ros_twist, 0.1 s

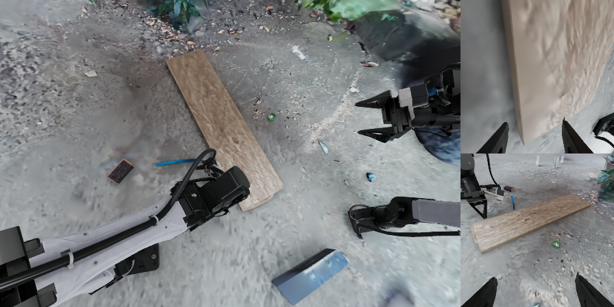R 271 -298 208, 27 90 -34, 96 -26 7, 79. L 138 59 47, 17 -50 -85, 28 -80 52, 53. Camera 60 134 632, 33 -12 -93, -15 -99 8

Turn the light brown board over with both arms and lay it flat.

right_twist: {linear: {x: -0.024, y: 0.118, z: -0.103}, angular: {x: -0.06, y: -0.04, z: 0.37}}
right_gripper: {position: 0.079}
left_twist: {linear: {x: -0.019, y: 0.017, z: -0.006}, angular: {x: -0.19, y: -0.06, z: 0.01}}
left_gripper: {position: 0.047}
